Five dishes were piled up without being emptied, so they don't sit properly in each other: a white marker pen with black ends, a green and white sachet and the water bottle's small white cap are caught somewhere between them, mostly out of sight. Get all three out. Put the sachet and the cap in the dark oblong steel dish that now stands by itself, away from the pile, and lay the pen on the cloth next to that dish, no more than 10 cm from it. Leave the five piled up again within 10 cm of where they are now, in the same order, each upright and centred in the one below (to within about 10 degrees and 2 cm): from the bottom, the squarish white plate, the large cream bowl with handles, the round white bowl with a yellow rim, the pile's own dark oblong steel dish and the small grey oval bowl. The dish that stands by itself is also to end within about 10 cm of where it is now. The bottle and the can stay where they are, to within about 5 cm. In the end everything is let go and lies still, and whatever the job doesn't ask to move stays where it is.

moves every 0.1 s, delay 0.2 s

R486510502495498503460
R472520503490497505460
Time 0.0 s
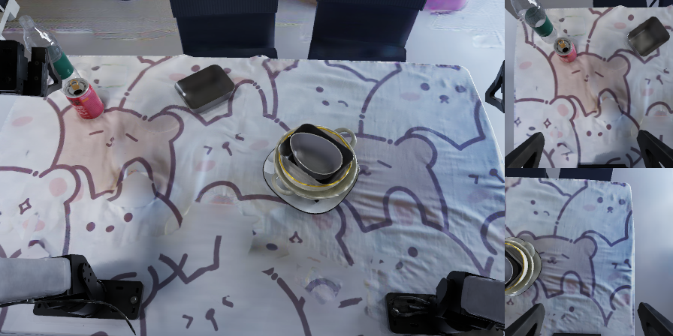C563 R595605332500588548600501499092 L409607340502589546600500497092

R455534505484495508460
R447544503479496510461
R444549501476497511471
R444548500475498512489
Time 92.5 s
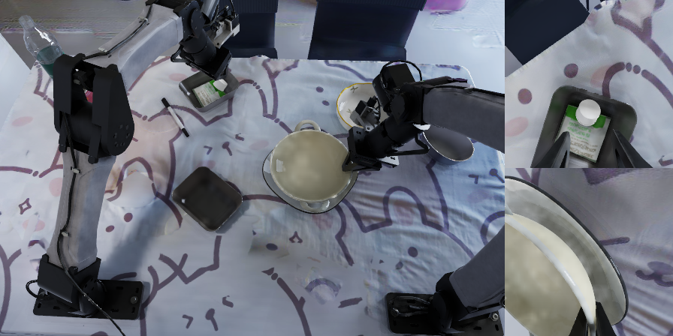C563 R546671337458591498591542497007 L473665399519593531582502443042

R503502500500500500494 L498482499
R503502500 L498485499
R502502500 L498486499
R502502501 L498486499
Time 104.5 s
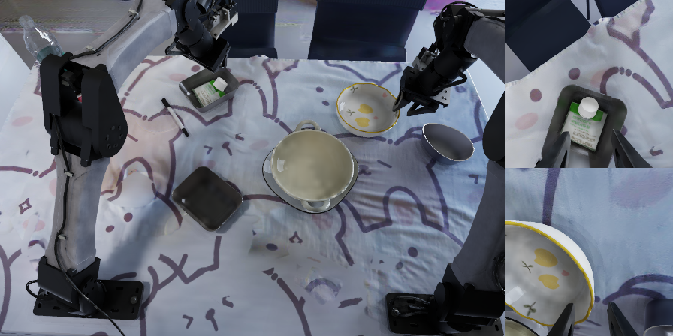C563 R581670374477597505593524473033 L473658399521591535582502443042

R499507500 L497500482498492498492
R497514501 L493500463495484495492
R497517502 L490498444493474492500
R497516504 L494490440495467490500
R499514504 L497490439496463489500
R500512503500501500500 L495494440496460489500
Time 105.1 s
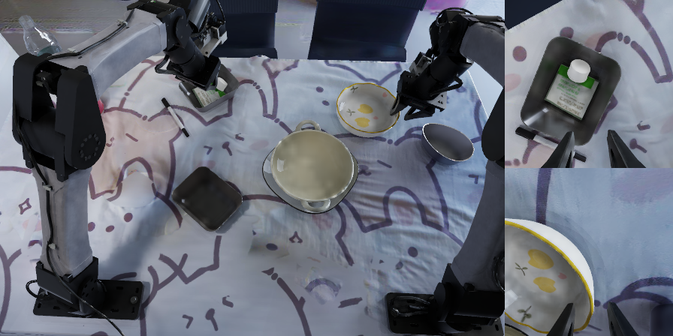C563 R580674373477597504593523473033 L469660379519594527591494459034

R500508502 L491499440494458490500
R500506502 L489501440493456490500
R500504502500500500467 L488501439493456491500
R500504501499500500467 L487501437492456491500
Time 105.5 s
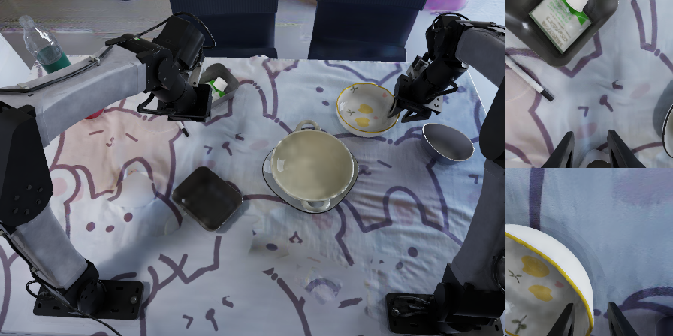C563 R580676373477597505593523473034 L467658354519595525598482493034

R500504501499500500487 L486502436491456492500
R501503500499499500495 L485504435490455492500
R501504500499499500495 L483506432488455493500
R500504500499499500495 L480508428486455494500
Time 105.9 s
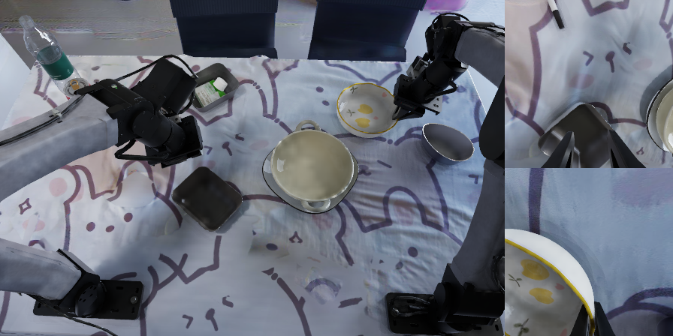C563 R580676373477597505593523472006 L465656331522594525591471530034

R500504500 L481515441487460497500
R500504500 L482523453488464499500
R499482503502499501495 L486530477492473503500
R498460505505499502495 L490532494495481505500
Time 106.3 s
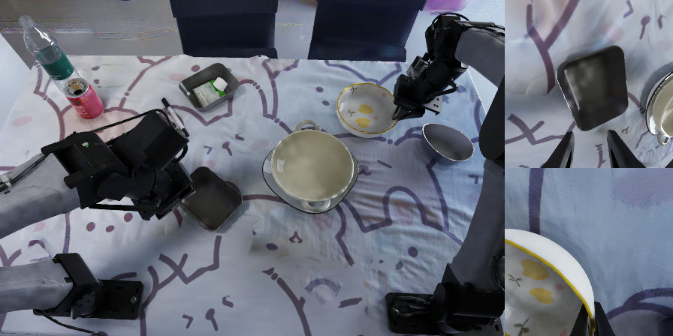C563 R580676373477597505593523472006 L463657310525595521573468560034

R495440503505499502495 L495525507499487505500
R492422502507499503495 L500520511502492504500
R480420486506499503495 L500514511503494503500
R469424467505499503495 L498510509503496504500
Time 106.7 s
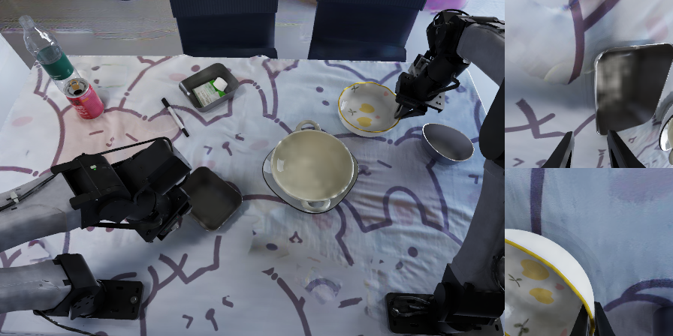C563 R580671374478598503593522472006 L461665307521596518565473571034

R459428453504500503495 L497508508502496504500
R455436447503500504495 L496507507502497505500
R455447452505502504495 L495507506501497505500
R456456458507503504495 L495508506501497506500
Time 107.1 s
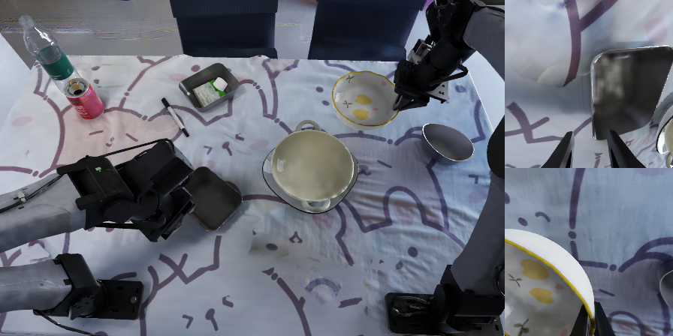C563 R570655363478597505594523475006 L462665308522596519564471571034

R455468457507504504495 L495508506501497506500
R454476458507504505495 L495508506501497506500
R455486460508504505495 L495507506501497505500
R456492464509505506495 L495506506502497505500
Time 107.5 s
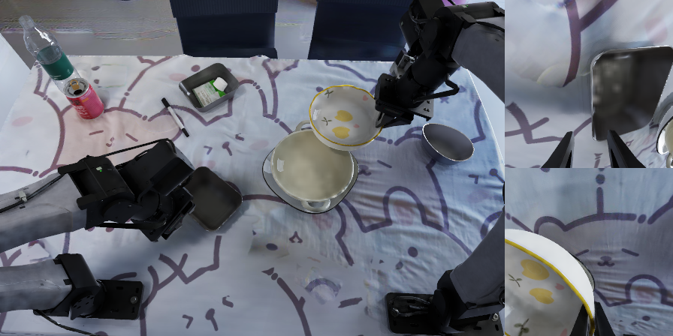C563 R556649345478598502595522476006 L462666307522596519564471571034

R466500479509505506495 L495505505502497504500
R474506492510506506495 L496504505502497504500
R484515507509505506495 L496504504501498503500
R490523513508505505495 L496504504501498503500
